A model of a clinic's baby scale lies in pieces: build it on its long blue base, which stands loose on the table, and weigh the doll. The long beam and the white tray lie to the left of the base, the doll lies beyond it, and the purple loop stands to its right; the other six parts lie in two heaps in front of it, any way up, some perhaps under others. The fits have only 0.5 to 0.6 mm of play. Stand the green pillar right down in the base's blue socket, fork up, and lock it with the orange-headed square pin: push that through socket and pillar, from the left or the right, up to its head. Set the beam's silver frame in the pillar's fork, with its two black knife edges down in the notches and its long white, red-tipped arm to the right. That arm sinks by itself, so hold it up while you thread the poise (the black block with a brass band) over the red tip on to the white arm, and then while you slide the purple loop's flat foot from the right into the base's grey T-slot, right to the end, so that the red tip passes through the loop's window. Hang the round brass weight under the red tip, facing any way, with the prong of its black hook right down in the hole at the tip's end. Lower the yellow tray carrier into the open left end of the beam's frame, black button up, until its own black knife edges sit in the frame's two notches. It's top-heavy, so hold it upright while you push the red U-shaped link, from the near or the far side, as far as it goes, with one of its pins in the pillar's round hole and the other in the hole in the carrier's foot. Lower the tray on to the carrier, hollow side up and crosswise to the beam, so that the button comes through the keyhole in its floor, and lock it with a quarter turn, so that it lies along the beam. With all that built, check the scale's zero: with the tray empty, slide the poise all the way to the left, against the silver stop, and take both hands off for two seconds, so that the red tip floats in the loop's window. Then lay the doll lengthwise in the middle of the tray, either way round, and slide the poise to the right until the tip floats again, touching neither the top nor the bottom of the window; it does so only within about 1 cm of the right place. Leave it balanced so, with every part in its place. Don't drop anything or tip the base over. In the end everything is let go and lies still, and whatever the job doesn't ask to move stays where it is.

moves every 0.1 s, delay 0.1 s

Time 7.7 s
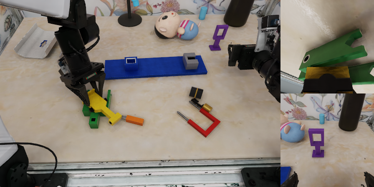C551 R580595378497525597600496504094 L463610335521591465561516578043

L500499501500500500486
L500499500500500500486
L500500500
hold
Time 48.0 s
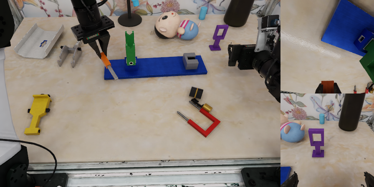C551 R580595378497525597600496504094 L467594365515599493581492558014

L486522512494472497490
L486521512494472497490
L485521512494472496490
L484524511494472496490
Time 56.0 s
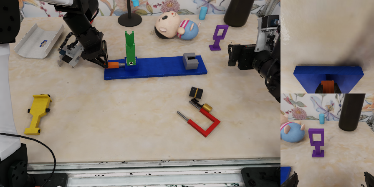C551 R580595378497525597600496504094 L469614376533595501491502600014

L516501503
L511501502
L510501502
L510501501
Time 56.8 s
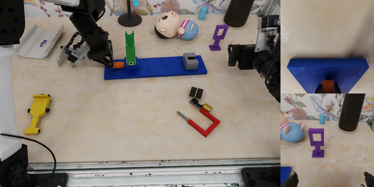C551 R580595378497525597600496504094 L472614376532595502491500600014

hold
hold
R500500500500500500460 L500501500500500500540
R500500500500500500460 L500500500500500500540
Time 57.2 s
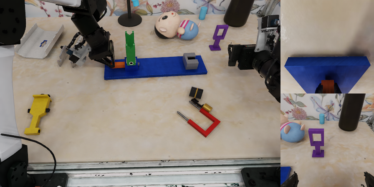C551 R580595378497525597600496504066 L474614376535594503492500600042

R500500500500500500470 L496500499499500501540
R500500500500500500490 L490501499499498503522
R498488499499499499495 L484487499498498503513
R496476497498497499500 L478473499499498503500
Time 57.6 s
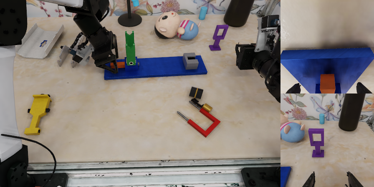C551 R580595378497526597600496504046 L475614376535593503493500600075

R490473494494493496500 L475459500501500504500
R485479491490489494500 L474448502504503505500
R486500490486490494500 L480453501505504505500
R483516485481488492500 L480464497508508508500
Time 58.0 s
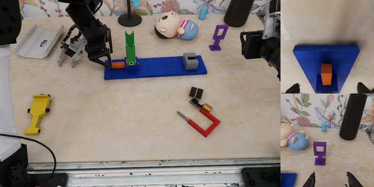C551 R579583377492525597599493510046 L470604377534594504493499600075

R480519482478485490500 L478477494510512511500
R475512480479482489500 L474485494513516514500
R473506479480480488500 L472489495515518516500
R472510476479479488500 L472492498516519517500
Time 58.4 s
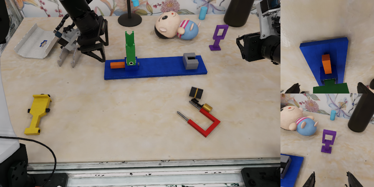C551 R574584373484542589596486524046 L466600374526596507505491599075

R473514474477479488500 L473492502518520516500
R473514473477480488500 L474493505519521516500
R474512472478480488500 L474492506520521516500
R474512471478480488500 L475492508521521517500
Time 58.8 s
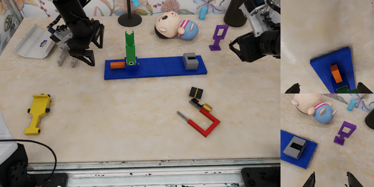C551 R566586368475560576588481544046 L459601372516598515525481595075

R476513471477480488500 L475491510522520517500
R477514471477480488500 L475491511522520517500
R478514470477480488500 L475491513522520517500
R478513468477480488500 L475490513522520517500
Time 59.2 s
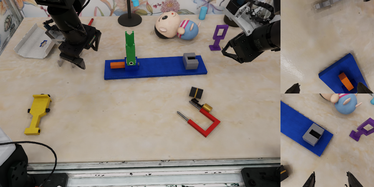C551 R558587362471577557574481564046 L453603371507596528549472583075

R478512468478480488500 L475490514523520517500
R480512468478481488500 L475489515523520517500
R482511468478481488500 L474488516523519516500
R483511469478482487500 L475487518524519516500
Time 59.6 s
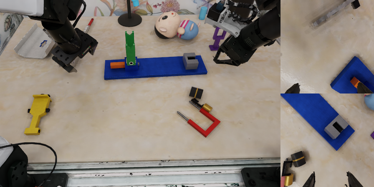C551 R551589357470587538561486578046 L449604370503592540565468569075

R484511469478482487500 L475487517524519517500
R485513468479482486500 L476486518524519517500
R486515468479482486500 L477485519524519517500
R491521473483486489500 L478484519525519516500
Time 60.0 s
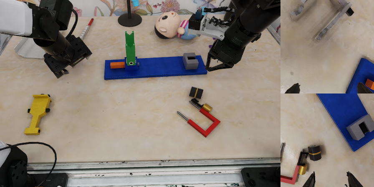C551 R544592351475595518544495589046 L443606369502585552581468550075

R495525479487490491500 L478483519525520517500
R500519485491495494500 L479482519525520516500
R502512487493497496500 L481481520526520516500
R504508489494498497500 L483481520526521516500
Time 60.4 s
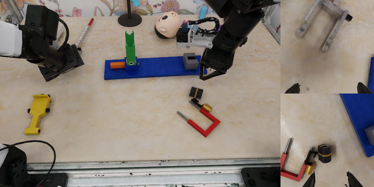C551 R541597349479597510538499592046 L437608369502577564592473530075

R504506489495498497500 L484480519526521516500
R504506489495498497500 L484478521526521516500
R504506489495498497500 L485477521527522515500
R504506489495498497500 L486478523527522515500
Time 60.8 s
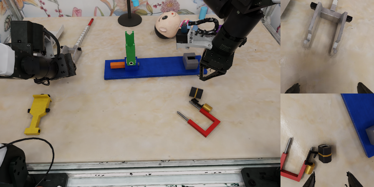C551 R542597349480597509538500593046 L432609370506568573598482509075

R503505491496498498500 L488481523526521515500
R502503494497499499500 L493483521521516513500
R501501497 L497482520518512510500
L499481521515508507500
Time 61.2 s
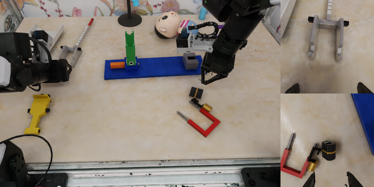C551 R543598346482598505536502593046 L430610373513558580599491491075

L498485520512505505500
L496488519510503505500
L495487520510502504500
L495485521511502504500
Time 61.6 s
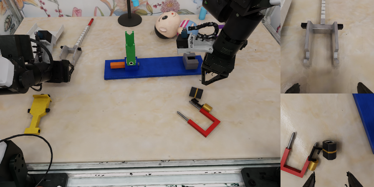C551 R543598346482598505536502593046 L431611374515557581599493486075

L495482520511501504500
L494480519510500503500
L494479517510500503500
L494480516510500503500
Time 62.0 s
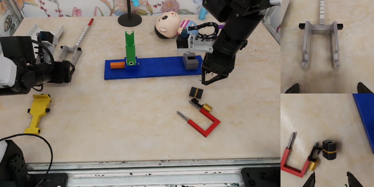C551 R543598346482598505536502593046 L431611376516556582599494485075

L494481515509500503500
L494482514508500503500
L495485512507500502500
L496490508505500502500
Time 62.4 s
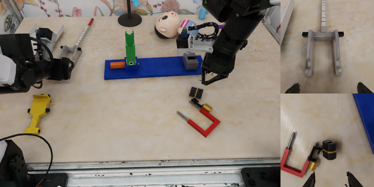C551 R543598346482598505536502593046 L430608378515551585599497484075

L498495503
hold
hold
hold
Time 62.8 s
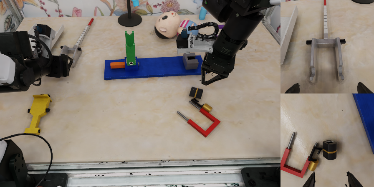C551 R543598346481598505536503593046 L429607379515549586599498484075

L502507512
L504512521
L505515526
L504510517
